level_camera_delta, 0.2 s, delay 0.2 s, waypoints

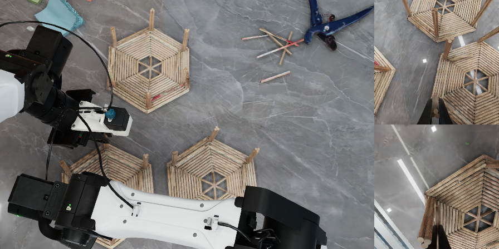R -137 828 125, -16 98 8, 44 0 90, 4. L -107 795 272, 57 81 -13, -24 2 -97, 10. Camera 875, 5 94 35, 100 -5 0

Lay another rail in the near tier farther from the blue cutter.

R505524499498500494496 L500500500500500499497
